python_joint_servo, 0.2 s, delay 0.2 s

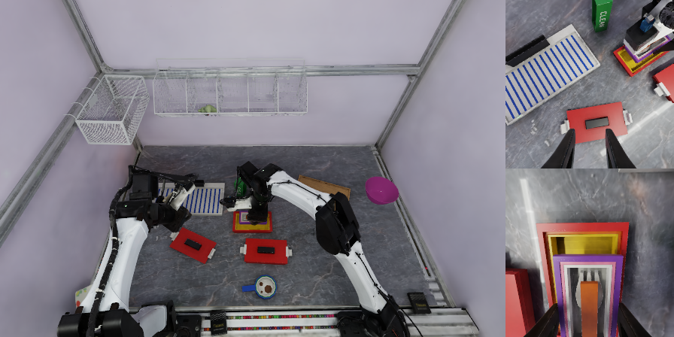R joints 42 137 121 -69 -8 -47, 349 41 51, -2 17 -99, 100 -3 -2, 52. L joints 4 68 59 -53 21 34, 286 263 187, 47 -33 -82, -58 -81 -1, 30. Camera -118 63 894, 64 -2 -77, -2 -100 1
right.servo_j([0.735, 2.399, 2.114, -1.196, -0.134, -0.814])
right.gripper.move(0.052)
left.servo_j([0.076, 1.189, 1.036, -0.924, 0.372, 0.595])
left.gripper.move(0.030)

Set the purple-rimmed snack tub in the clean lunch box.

right.servo_j([0.741, 2.386, 2.141, -1.211, -0.135, -0.817])
right.gripper.move(0.042)
